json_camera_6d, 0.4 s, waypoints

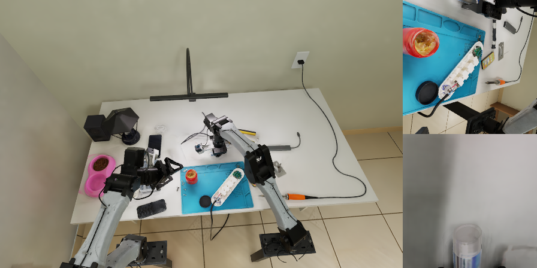R 79 95 1111, -3 57 82, -22 -80 55, 41. L -102 149 820, 72 3 69, 55 -64 -54, 81. Camera 987, -3 -56 -83
{"right": {"position": [0.079, 0.095, 1.111], "rotation": [-0.975, 0.167, -0.150, -0.223, -0.805, 0.550], "gripper": 0.041}, "left": {"position": [-0.102, 0.149, 0.820], "rotation": [-0.429, -0.766, 0.479, 0.546, -0.643, -0.537], "gripper": 0.081}}

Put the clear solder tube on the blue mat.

{"right": {"position": [0.080, 0.097, 1.111], "rotation": [-0.975, 0.169, -0.145, -0.221, -0.803, 0.554], "gripper": 0.000}, "left": {"position": [-0.102, 0.149, 0.820], "rotation": [-0.428, -0.765, 0.480, 0.545, -0.643, -0.538], "gripper": 0.082}}
